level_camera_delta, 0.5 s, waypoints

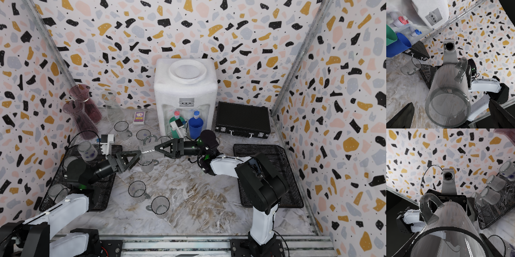R -106 617 422, -99 -9 -10, -13 88 47, 71. L -177 618 393, 86 -13 49, 13 -87 -47, 97. Camera 872, 3 76 65, 100 -4 0

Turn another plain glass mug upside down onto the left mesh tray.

R500500500500500500482 L516501511499500501454
